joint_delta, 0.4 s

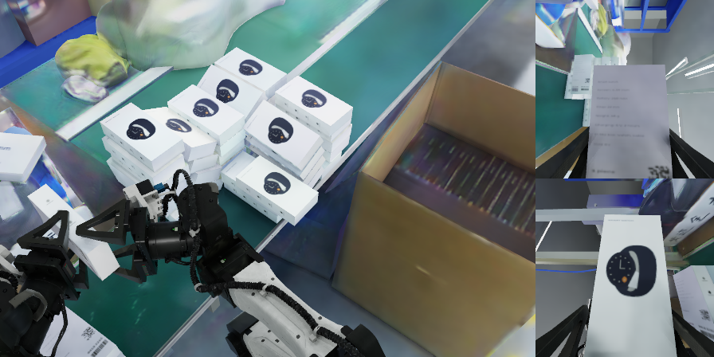R joints -11 37 19 18 -56 90, 250 -136 266, 71 71 0, 1 0 -100, 93. L joints -45 88 46 40 13 -90, 304 -129 258, 53 -85 -4, 3 -2 100, 79. Camera -203 -6 912, 40 -48 -78, -77 -63 -1

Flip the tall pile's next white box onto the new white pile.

R465489495484483500501 L503472480492500504489
